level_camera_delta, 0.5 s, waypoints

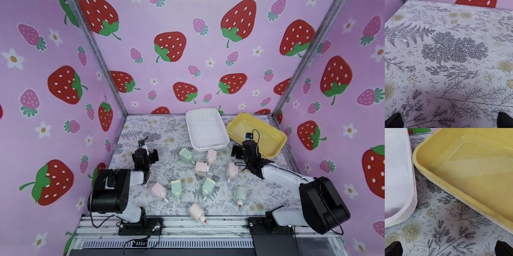R 284 771 487, 6 58 81, 99 7 -12, 90. L -281 819 490, -17 50 85, 98 0 20, 90. Camera 889, 0 77 64, 100 1 0

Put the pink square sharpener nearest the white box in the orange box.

R324476447448515501500
